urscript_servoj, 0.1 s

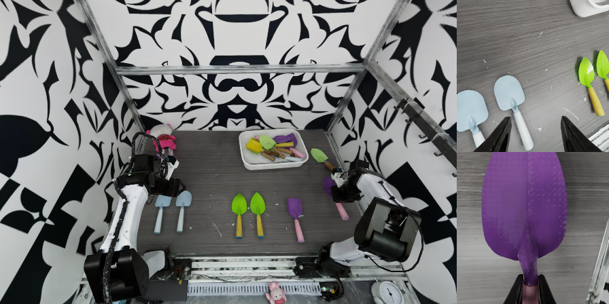R joints -25 86 56 -52 0 -26, 255 -427 75, 13 -7 -99, 0 -100 7, 18. L joints 8 68 59 -58 28 18, 269 264 178, 39 -41 -83, -33 -90 29, 55. Camera -118 63 895, 62 -1 -78, -1 -100 0
servoj([-0.4393, 1.5059, 0.9829, -0.9013, 0.0050, -0.4541]) # right
rq_move(208) # right
servoj([0.1352, 1.1916, 1.0286, -1.0102, 0.4817, 0.3162]) # left
rq_move(107) # left

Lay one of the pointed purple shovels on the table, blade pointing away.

servoj([-0.4667, 1.5548, 0.8670, -0.7185, 0.0168, -0.3858]) # right
rq_move(255) # right
